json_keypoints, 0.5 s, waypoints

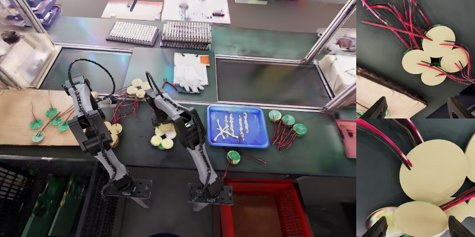R 332 55 28, -4 -13 -99, 26 -96 11, 76. L 295 377 130, -1 -1 -100, -80 -60 1, 75. Camera -160 -32 964, 50 2 -87, 7 -100 2
{"right": {"points": [337.1, 70.4, 146.7, 319.9, 100.9, 22.4, 344.8, 9.2, 33.2]}, "left": {"points": [296.5, 377.7, 249.6, 257.5, 348.3, 130.2, 333.1, 405.7, 129.1]}}

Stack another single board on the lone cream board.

{"right": {"points": [336.9, 70.5, 146.4, 323.3, 86.2, 24.0, 340.1, 25.1, 30.9]}, "left": {"points": [296.6, 377.8, 249.7, 257.3, 348.2, 130.3, 333.5, 406.1, 129.2]}}
